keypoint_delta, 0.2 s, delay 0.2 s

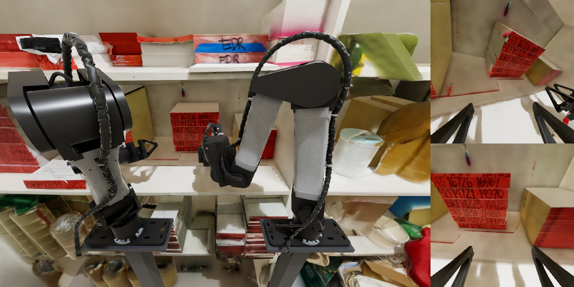R 4 320 529, -6 15 99, 100 -1 6, 92. L -258 306 508, 45 22 86, 84 -43 -33, 92. Camera 430, 0 49 87, 100 0 0

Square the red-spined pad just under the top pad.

done
